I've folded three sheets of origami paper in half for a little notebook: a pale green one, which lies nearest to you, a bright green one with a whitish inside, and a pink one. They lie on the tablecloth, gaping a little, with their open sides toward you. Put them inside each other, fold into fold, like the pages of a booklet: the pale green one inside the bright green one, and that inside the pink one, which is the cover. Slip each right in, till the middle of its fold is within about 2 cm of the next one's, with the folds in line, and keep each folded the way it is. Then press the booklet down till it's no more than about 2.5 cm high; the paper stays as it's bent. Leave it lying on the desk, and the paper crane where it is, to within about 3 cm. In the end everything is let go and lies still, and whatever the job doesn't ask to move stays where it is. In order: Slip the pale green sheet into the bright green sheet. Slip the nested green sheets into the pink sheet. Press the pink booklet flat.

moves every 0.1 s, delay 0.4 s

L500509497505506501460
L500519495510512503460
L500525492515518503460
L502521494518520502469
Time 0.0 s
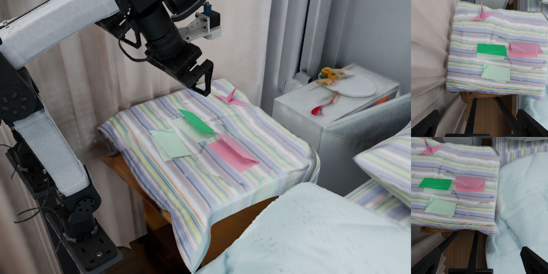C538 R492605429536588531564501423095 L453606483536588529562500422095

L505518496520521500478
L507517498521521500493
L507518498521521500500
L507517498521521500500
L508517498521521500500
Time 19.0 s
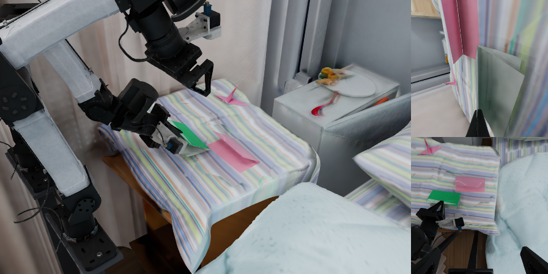C538 R492605429536588531564501423095 L484669474569557545451582470000

L520500478500496500500
L521501483500495500500
L518502489500496501500
L517503496501497501500
L514503502
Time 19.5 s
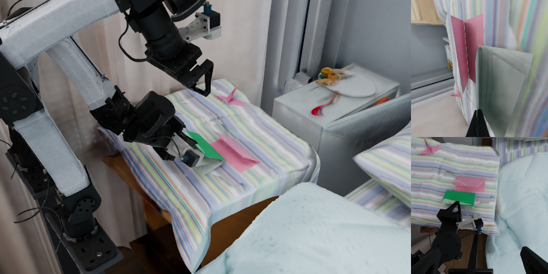C538 R492605429536588531564501423095 L494668461569556545453583470000

L514503505
L511502505
L509502506
L507502507
L507503507
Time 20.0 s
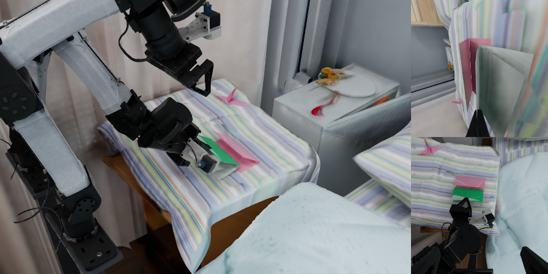C538 R492605429536588531564501423095 L503668457568556547453583469000

L507503507
L508503506
L508503505
L507502503
L505500502
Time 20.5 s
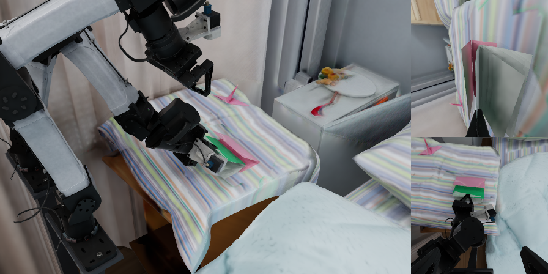C538 R492605429536588531564501423095 L506669458567556548454583468000

L503499501
L503499501
L503499501
L503499501
L502499501
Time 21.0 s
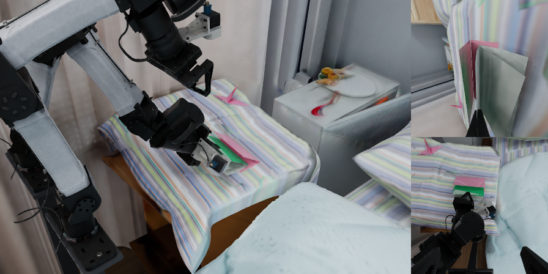C538 R492605429536588531564501423095 L508670460567557548453582468000

L502499500
L502499500
hold
hold
hold
hold
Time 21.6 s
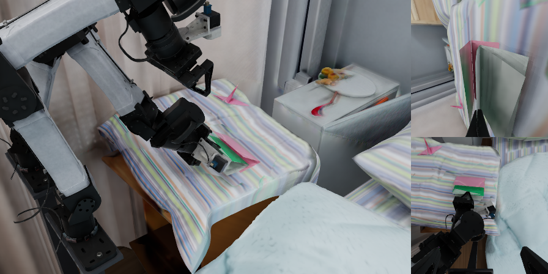C538 R492605429536588531564501423095 L508670460567557548453582469000

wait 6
L503502502
L505503504500499500500
L507504505
L505503503
L504503502500499500500
L505504502
L506504503500498500500
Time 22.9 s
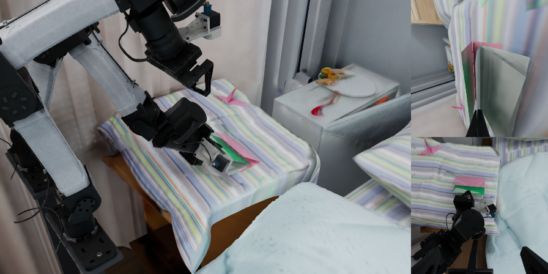C538 R492605429536588531564501423095 L510671461567556548453583469000

L505505504
L502504503
L499504502
L498504502
L497504502
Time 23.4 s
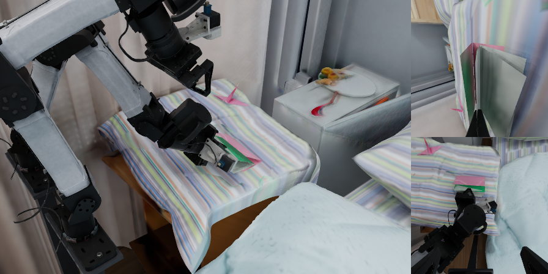C538 R492605429536588531564501423095 L512672462567556549454583468000

L497503502
L497503501
L497503501
L497503501
L497503501
L497503501
L498503501
L498503501
L498503501
L498502500
L498502500
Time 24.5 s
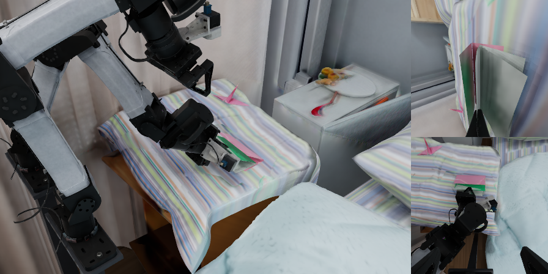C538 R492605429536588531564501423095 L514672462567556549455583468000

L498502500
L498502500
L498502500
L499502500
L499502500
L499502500
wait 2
L499499500
L500496501
L501496502
L503495502
L506495504
L508495505500498500500
L510496506
L511496505
L508496503
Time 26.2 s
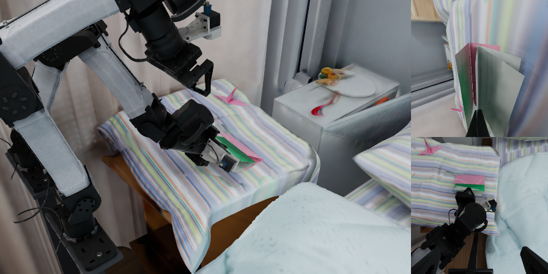C538 R492605429536588531564501423095 L513673463566556550454583467000

L506496502
L504496501
L504496500
L504496500
L504496500
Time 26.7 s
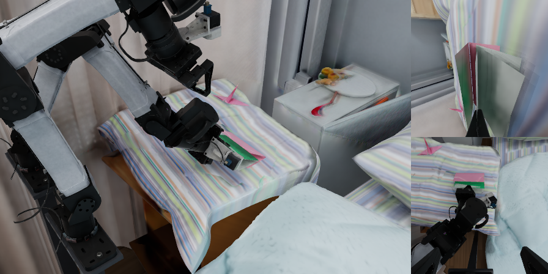C538 R492605429536588531564501423095 L515673465564557551454582467000

L504496500
L504496500
L504496500
L503497499
L503497499
L502497498
L502497498
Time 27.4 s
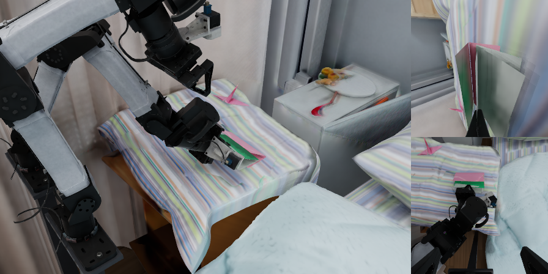C538 R492605429536588531564501423095 L515672465564557552454582466000

L502497499
L502497499
L502497499
L502497499
L502498499
L501498499
L501498499
L501498499
hold
L503496499499500498500
L506493499499500496500
L505493499499500497500
L504494500
L502496500
L501497500
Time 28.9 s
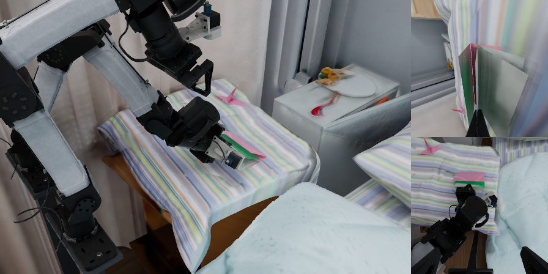C538 R492605429536588531564501423095 L516672465564557551454582467000

L501497500
L501497500
L501497500
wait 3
L500499504
L500500506500499499500
L500500506
L499500508500498499500
L499502509
L499502508
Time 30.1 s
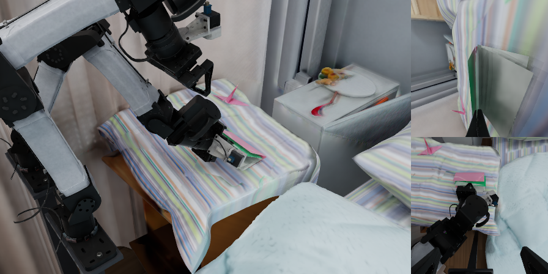C538 R492605429536588531564501423095 L517671465566556551456583466000

L499502506
L499503503
L499503501
L498503501
L498503501
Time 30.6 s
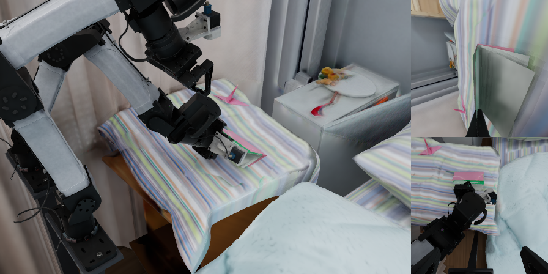C538 R492605429536588531564501423095 L517670467566555552457584465000

L498504501
L497504501
L497504501
L497505501
L497504500
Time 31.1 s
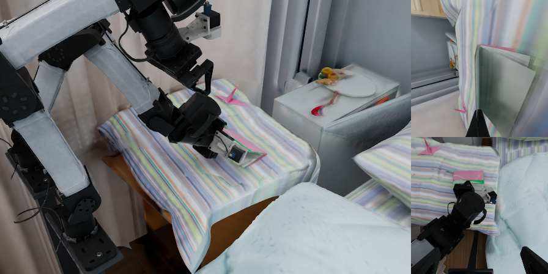C538 R492605429536588531564501423095 L518670467566554552458584465000

L498503500
L499502500
hold
hold
hold
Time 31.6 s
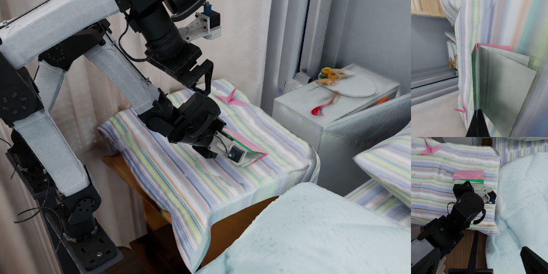C538 R492605429536588531564501423095 L517670468566555552458584465000

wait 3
L499504500500499502500
L499507500
L498510500500499503500
L498510500500499503500
L499507500
L499504500
L499504500
L499504500
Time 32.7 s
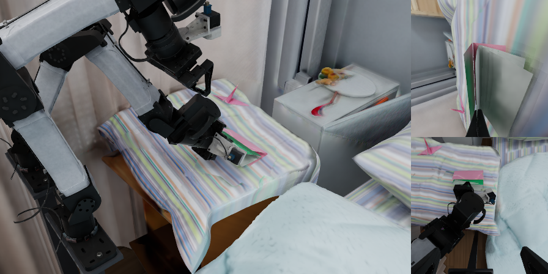C538 R492605429536588531564501423095 L517672468565555552457583465000

L499504500
L499503500
L499503500
L499502500
hold
hold
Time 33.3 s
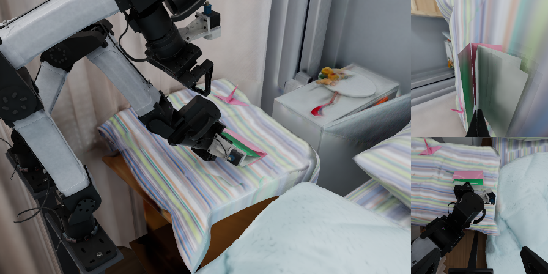C538 R492605429536588531564501423095 L517673468565556552456583465000

hold
hold
hold
hold
hold
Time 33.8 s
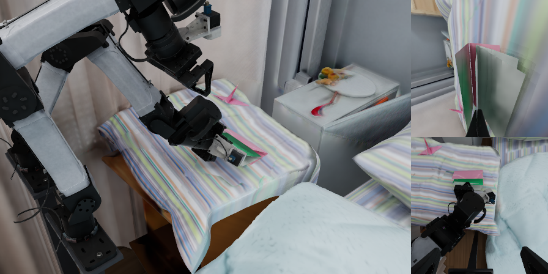C538 R492605429536588531564501423095 L517673468564556552456583465000

L503497499500501499500
L505494499500501497500
L505495499
L505495499
L505494499
L505494499
L505494501500500497500
L504494504
L504494506500499497500
L503495508
L503495507
L503495506
L503495503
L504495502
L504495502
L503496502
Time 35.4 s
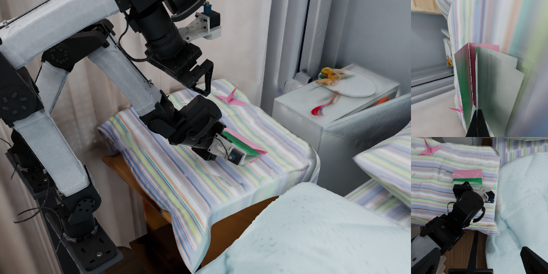C538 R492605429536588531564501423095 L517673469563556553456583464000

L503496501
L503497500
L502498499
L501498499
hold
hold
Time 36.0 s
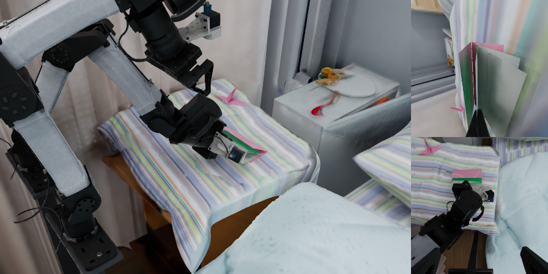C538 R492605429536588531564501423095 L517673470564555554458583464000

hold
L501498500
L502496500500500499500
L502496501
L502496502
L501497504500499499500
L501497507
L501497506
L501497504
L501497501
L501497500
L501497500
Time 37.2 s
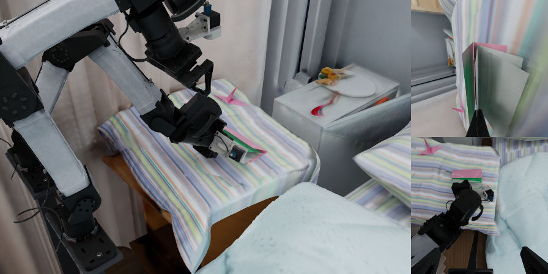C538 R492605429536588531564501423095 L517672471564555553458583464000

L501497500
L501497500
L501498500
L501498500
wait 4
L500499500500499500514
L500499500500499500512
L499499500500499500510
L498501500
L498502500
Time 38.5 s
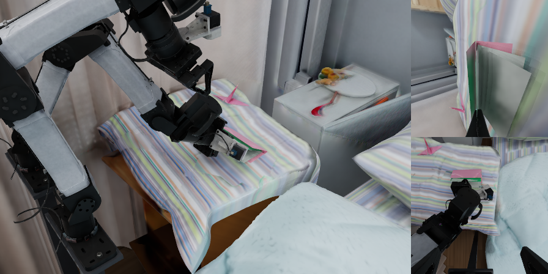C538 R492605429536588531564501423095 L518672472564555554459584464002

L498502500
L493497496
L488493492
L481488488
L477483483
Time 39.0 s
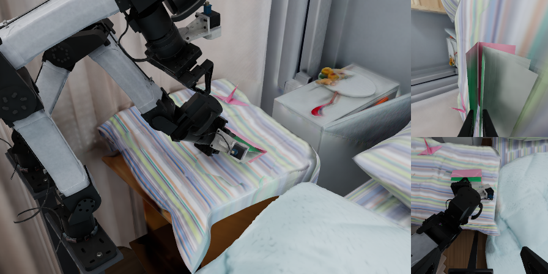C538 R492605429536588531564501423095 L518671472565554554459584464012

L480475484
L484470488
L493477499497499506500
L500487505495499510500
L503496505495499510500
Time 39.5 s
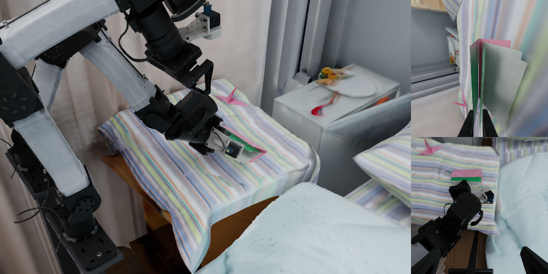C538 R492605429536588531564501423095 L514667469564554554460584464012

L502505506494500511500
L498516506494500513500
L500519505494500513500
L499519503495501511500
L498520502495501511500
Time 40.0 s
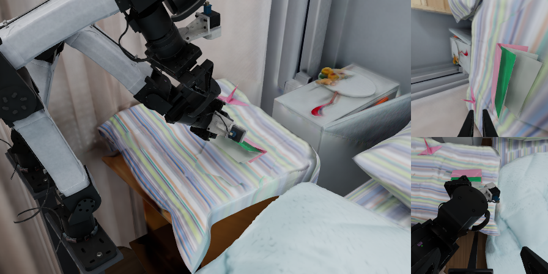C538 R492605429536588531564501423095 L516656468563557553459582461012

L499519502495501511500
L502517504494500510500
L503517504494500510500
L499517503495500509500
L496517501497501508500
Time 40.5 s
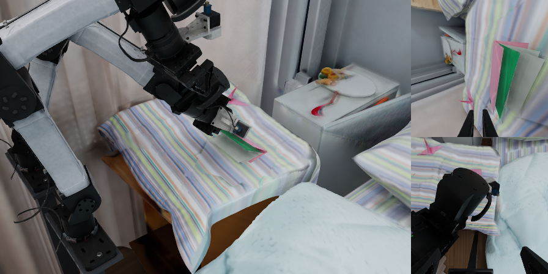C538 R492605429536588531564501423095 L517656470558564550452577457012

L494517499498501507500
L495516499498501506500
L497514499498501505500
L498514499498501504500
L498511500499500503500
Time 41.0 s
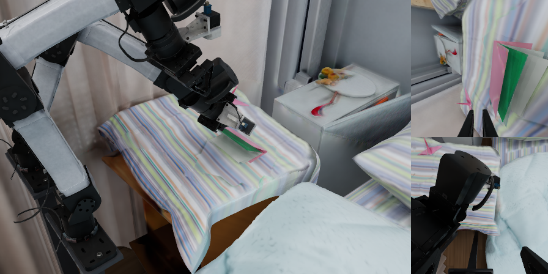C538 R492605429536588531564501423095 L519656472554569549449573454013

L498507500
L499503500
hold
hold
L508509508
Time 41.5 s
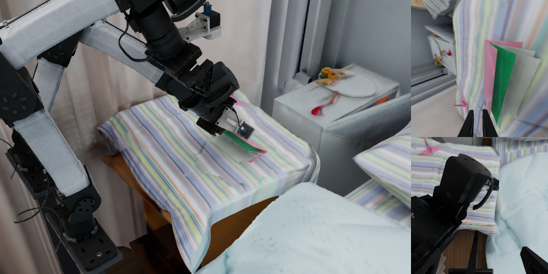C538 R492605429536588531564501423095 L518660471551572547445569453013

L516518515
L516516514
L511518508
L507515499501502498500
L507509497501503497500
L503515495501503498500
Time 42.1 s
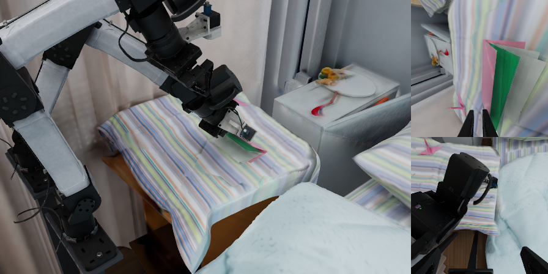C538 R492605429536588531564501423095 L520665474549573547445568452013

L499518494
L497518493
L498513494
L499510495
L500510495
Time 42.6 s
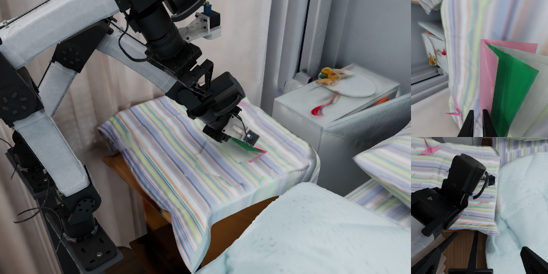C538 R492605429536588531564501423095 L522670476550573547446569451013

L499512494
L497514493
L497514493
L497511492
L498509492
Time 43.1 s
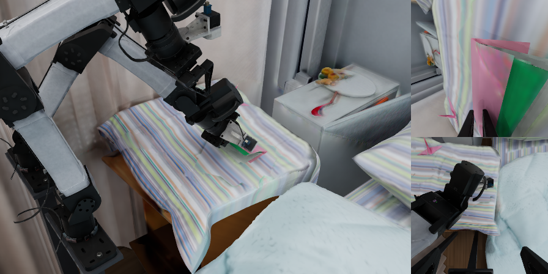C538 R492605429536588531564501423095 L521674476550573547446569451013

L498508492
L498507492
L498507492
L498507492
L498506493
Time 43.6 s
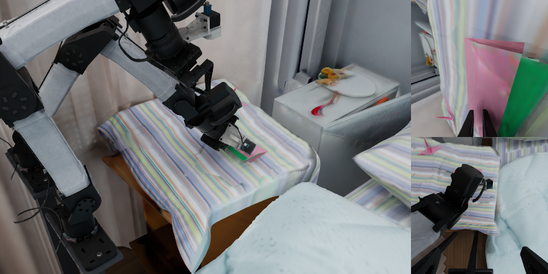C538 R492605429536588531564501423095 L521676476550572547447569451013

L498506496
L498504499
L498503500
L498502501
L498502501
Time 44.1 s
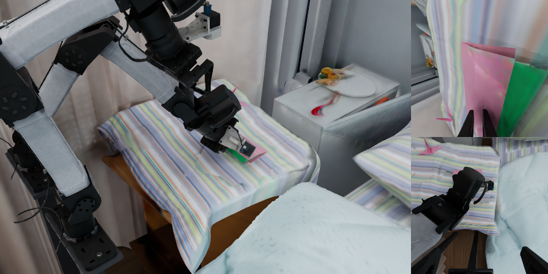C538 R492605429536588531564501423095 L521677474551572547446569452013

L498502501
L498502501
L498502500
L498502500
L498501501
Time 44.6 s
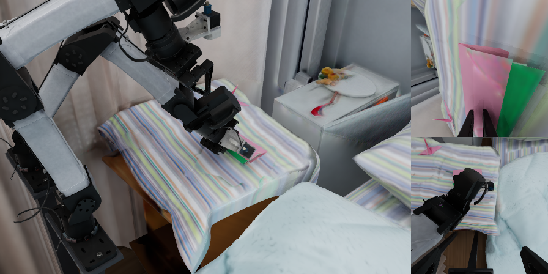C538 R492605429536588531564501423095 L521677474551572547446569453013

L498501501
L499501501
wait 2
L498488500
L497475499
L490461493
L485447486
L479436478500499497500
L476431473500499494500
L483445482500498493500
L491462493500497494500
L498477503500496495500
L500482504500496495500
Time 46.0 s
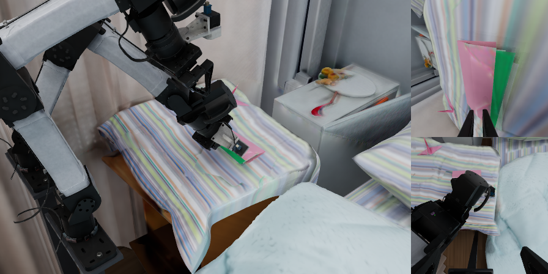C538 R492605429536588531564501423095 L515671470547575546440566454013

L503481505500497494500
L504480504500497493500
L504480503500498494500
L504481502499498494500
L504485501499499495500
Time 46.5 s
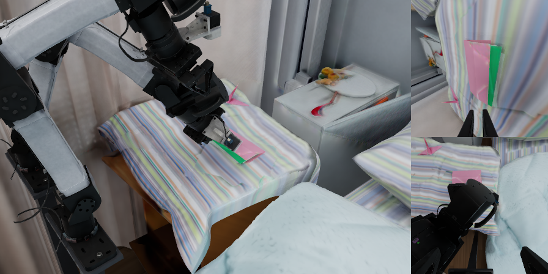C538 R492605429536588531564501423095 L510662464548575546440566454013

L504491500500500497500
L503496500
L503499500
L503499500
L503499500
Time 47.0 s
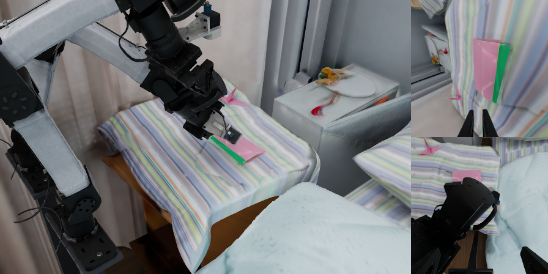C538 R493605429536588531564501423095 L510658465550573546444568453013

L503498500
L503499500
L502499500
L502499500
hold
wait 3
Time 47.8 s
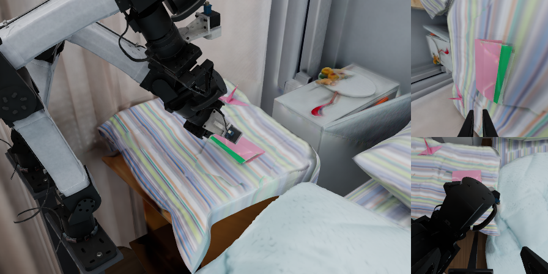C538 R493605429536588531564501423095 L511658465551573547445569453013

hold
hold
hold
hold
hold
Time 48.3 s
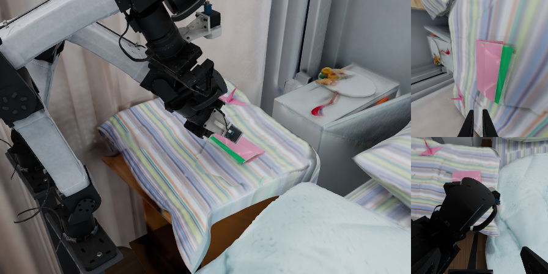C538 R493605430536588531564501423095 L511657465551572547445569453013

hold
hold
hold
hold
hold
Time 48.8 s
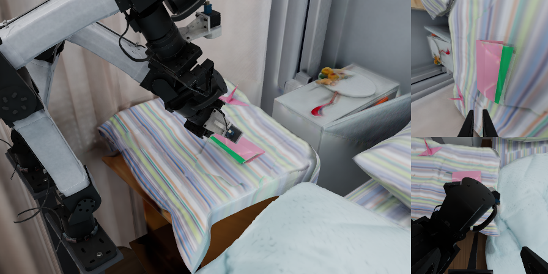C538 R493605430536588531564501423095 L511657465551572547445569453013

hold
hold
